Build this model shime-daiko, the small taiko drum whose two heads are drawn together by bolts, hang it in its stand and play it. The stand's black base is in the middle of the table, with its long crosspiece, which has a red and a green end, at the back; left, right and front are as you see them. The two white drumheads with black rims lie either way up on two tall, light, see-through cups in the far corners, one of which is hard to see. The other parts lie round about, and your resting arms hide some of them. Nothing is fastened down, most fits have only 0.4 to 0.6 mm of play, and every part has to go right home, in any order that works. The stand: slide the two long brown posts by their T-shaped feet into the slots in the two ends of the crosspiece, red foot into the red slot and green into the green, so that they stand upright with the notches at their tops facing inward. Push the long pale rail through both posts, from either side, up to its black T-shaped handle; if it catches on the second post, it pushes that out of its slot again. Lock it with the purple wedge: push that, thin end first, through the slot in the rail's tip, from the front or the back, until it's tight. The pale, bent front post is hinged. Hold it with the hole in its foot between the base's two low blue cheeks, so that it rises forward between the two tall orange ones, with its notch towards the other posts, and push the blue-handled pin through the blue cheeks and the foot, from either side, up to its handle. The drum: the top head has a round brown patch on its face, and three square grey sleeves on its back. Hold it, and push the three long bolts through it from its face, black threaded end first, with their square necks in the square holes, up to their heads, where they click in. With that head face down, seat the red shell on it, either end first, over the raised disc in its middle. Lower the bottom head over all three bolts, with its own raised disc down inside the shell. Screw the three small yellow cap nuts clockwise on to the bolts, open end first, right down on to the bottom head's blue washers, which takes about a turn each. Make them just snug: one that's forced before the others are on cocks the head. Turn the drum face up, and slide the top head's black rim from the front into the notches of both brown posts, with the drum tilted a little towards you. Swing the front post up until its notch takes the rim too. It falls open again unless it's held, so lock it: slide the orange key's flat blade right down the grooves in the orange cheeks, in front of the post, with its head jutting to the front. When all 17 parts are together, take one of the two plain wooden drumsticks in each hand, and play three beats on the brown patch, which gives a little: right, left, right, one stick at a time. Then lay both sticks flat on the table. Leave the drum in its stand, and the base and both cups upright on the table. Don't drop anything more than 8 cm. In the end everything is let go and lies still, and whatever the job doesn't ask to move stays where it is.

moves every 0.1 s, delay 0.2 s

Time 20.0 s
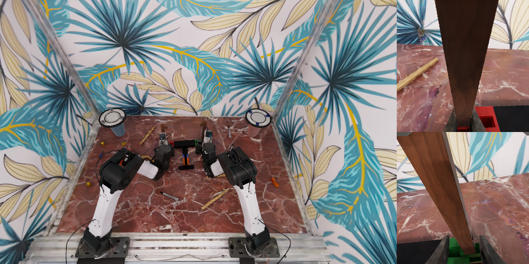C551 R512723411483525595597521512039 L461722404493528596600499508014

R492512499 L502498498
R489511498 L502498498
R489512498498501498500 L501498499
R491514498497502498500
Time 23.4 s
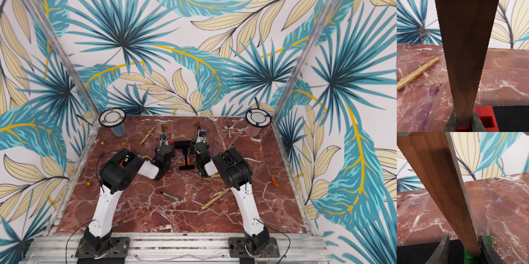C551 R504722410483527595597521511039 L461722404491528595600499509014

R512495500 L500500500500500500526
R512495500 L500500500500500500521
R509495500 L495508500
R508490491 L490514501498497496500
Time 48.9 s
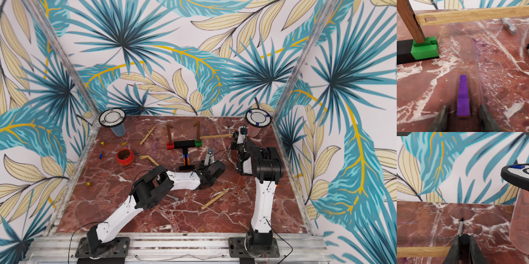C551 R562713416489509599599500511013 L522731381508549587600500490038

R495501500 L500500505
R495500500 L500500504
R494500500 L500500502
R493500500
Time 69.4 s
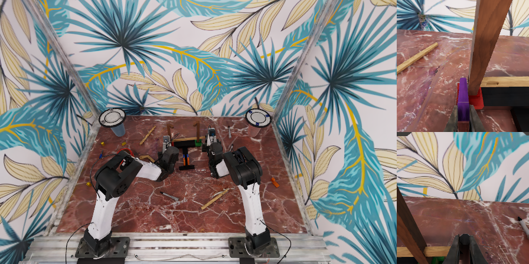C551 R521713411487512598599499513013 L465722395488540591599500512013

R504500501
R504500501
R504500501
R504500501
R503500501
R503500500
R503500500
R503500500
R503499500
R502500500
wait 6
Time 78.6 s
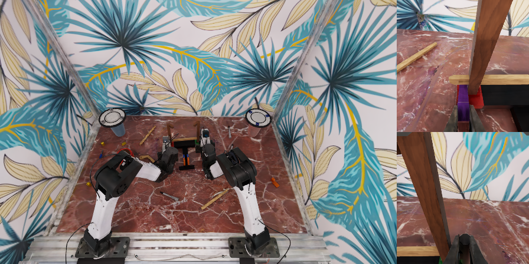C551 R513713410488511599599499512013 L465723394490541591599500511013

L501485476501496500490
L500478485502493501490
L494474492502490502490
L489479496502490503490
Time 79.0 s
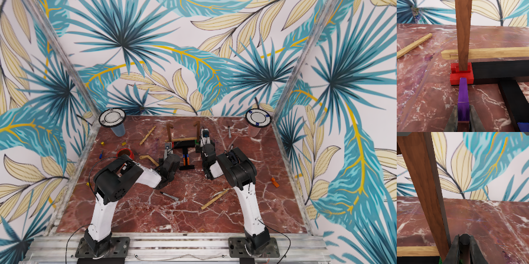C551 R513713410488511599599499512013 L470724386494542591600500507013

L486485503501490503490
L484490507501491503490
L484491510501492503490
L484493509501493503490
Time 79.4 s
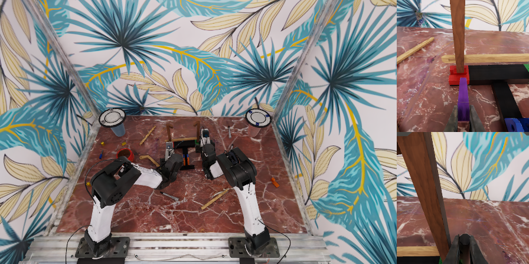C551 R513713410488511599599499512013 L471720384492541591600500509013

L483495510501493503490
L482496511500493503490
L484496513500494504490
L485498510500494504490
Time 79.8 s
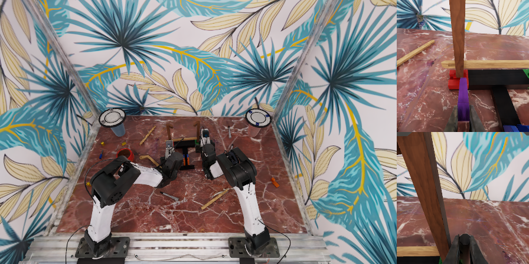C551 R513713410488511599599499512013 L471719386491540591599499511013

L486501506499495504490
L486504503498495505490
L486505503498495505490
L486505503498495505490
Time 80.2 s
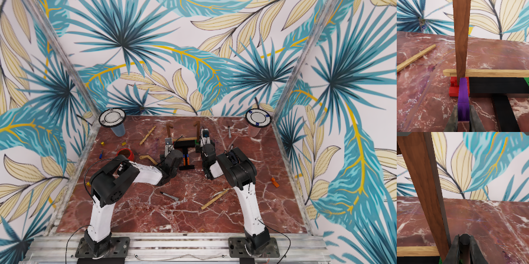C551 R513713410488511599599499512013 L470717388490539592599497512013

L486505503498495505490
L487504502498496504490
L491504500499497503490
L495502499500498502490
L498501499
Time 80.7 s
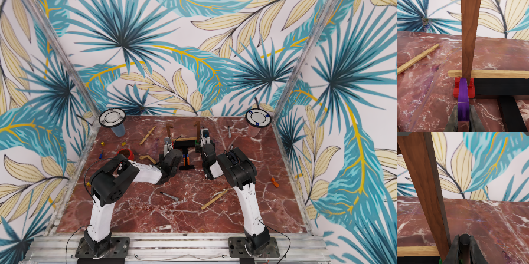C551 R513713410488511599599499512013 L468717389487540591599500514013

hold
hold
hold
hold
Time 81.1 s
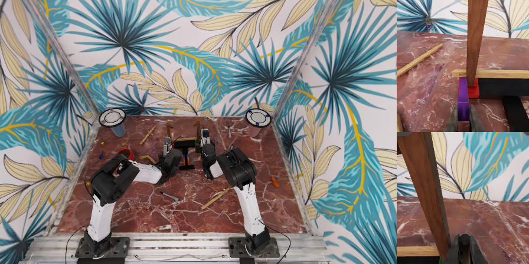C551 R513713410488511599599499512013 L467718389485539591599502516013

R499500500 L500500500
R498500499 L499500501
R498500499 L499500502
R498500499 L499500503499501499490
L498500504
L498500506499502499490
L499500506499503498490
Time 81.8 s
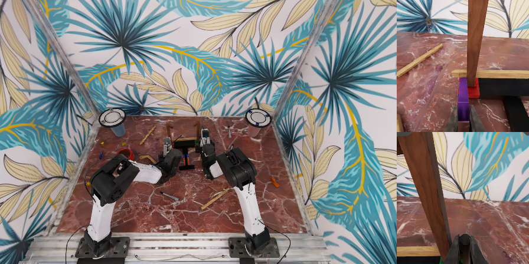C551 R513713410488511599599499512013 L466718389484539591599502516013

L501500507499504498490
L502500507499505497490
L503499508500506497490
L503498509500506496490
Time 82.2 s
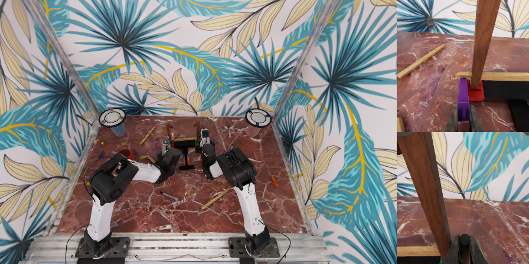C551 R513713410488511599599499512013 L465718390484540590599503516013

L503498510500506496490
L502498511500506495490
L501498512500506494490
L501498512500506494490
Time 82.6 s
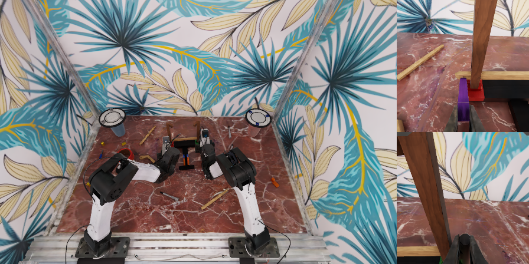C551 R513713410489511599599499511013 L465718391485540590599504514013

L501498511500505494490
L501498510500505495490
R498500499 L501498509501504495490
R498501499 L501498509501504495490
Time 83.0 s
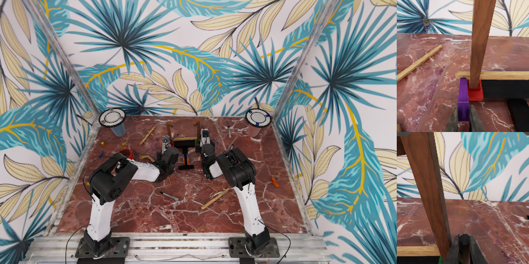C551 R513713410490511599599499510013 L465718392487541590599503513013

R498500499 L501498509500504495490
R498500499 L501498509501504495490
R498500499 L501498508501504495490
R498500499 L501498508501504495490
R498500499 L501498509501504495490
R498501499 L501498508501504495490
R498500499 L501498508501503494490
R498500499 L501498508501503494490
R498500499 L501498508501503494490
R498500499 L501498509501503494490
R498500499 L501498508501503494490
R498500499 L501498508501503494490
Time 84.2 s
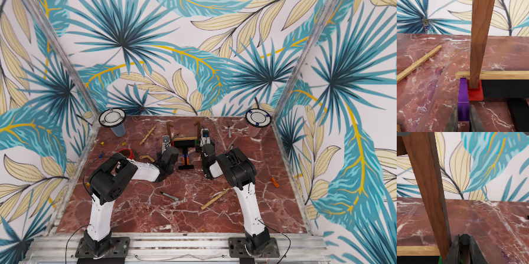C551 R514713410489511599599499511013 L465718392487541590599504512013

R498500499 L501498508501503494490
R498500499 L501498508501503494490
R498500499 L501498508501503494490
L501498508501503494490
L501498508501503494490
L501498508501503494490
L501498508501503494490
L501498508501503494490
L502498506501503495490
L504498504501502495490
L505498502501501495490
L507498499501501496490
L508498497502500496490
L509498495502499497490
L507498497502499497490
L507498498501500497490
L504498500501500497490
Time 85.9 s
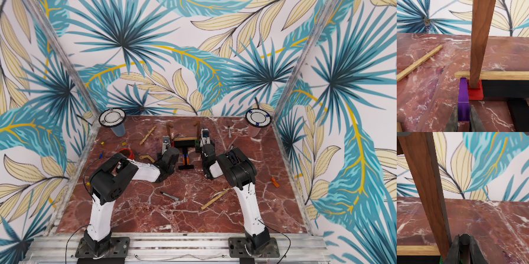C551 R513713410488511599599499512013 L465718391486540590599503513013

L504497500501500497490
L504497500
L504497500
L504497500
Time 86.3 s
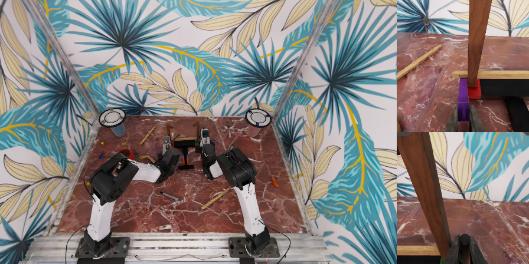C551 R513713410488511599599499512013 L466718391487540591599503513013

L503497500
L503498500
L502498501
L501498501
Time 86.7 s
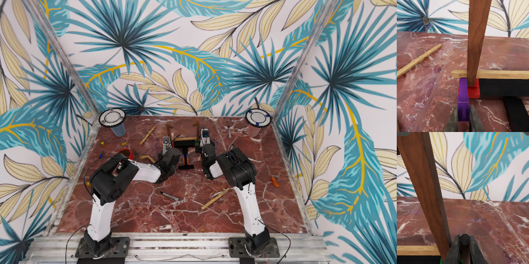C551 R513713410488511599599499512013 L466718391487540591599501514013

L501498501
L501498501
L501498501
L501498501
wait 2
L500499501
L499498502
L499498503
L498498504500501499490
L498498506500502499490
L499499507500503499490
L498498508500504499490
L498498508500504498490
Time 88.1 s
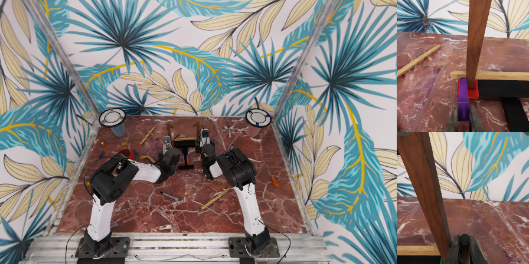C551 R513713410488511599599499512013 L466718391487540591599501513013

L499499506500504499490
L500499504500503499490
L500499503
L500499502
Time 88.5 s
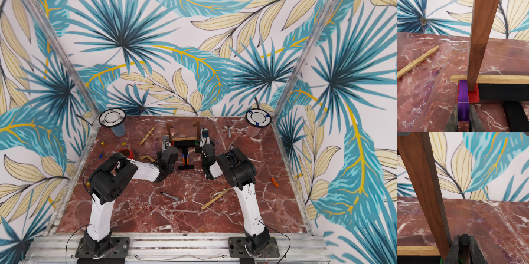C551 R513713410488511599599499512013 L466718393490540591599499512013

L501499502
L501499502
hold
hold
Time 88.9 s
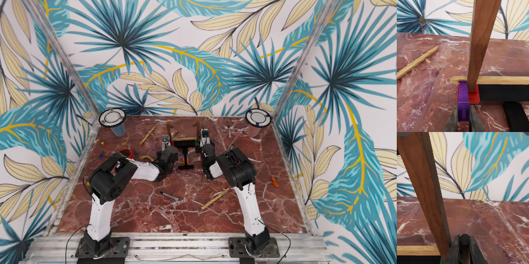C551 R513713410488511599599499512013 L466718393491540591599499511013

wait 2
L501500502500502499490
L499500504
L498500506500503498490
L498500506499504498490
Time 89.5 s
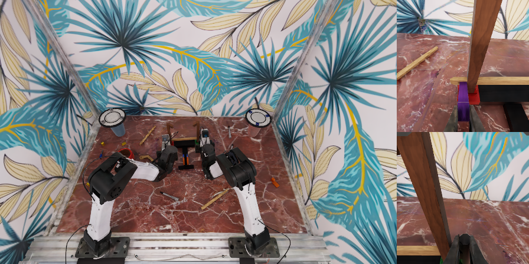C551 R513713410488511599599499512013 L466718394492541591600499510013

L499500506499504498490
L499501505499504499490
L499501505499504499490
L499501505499505499490
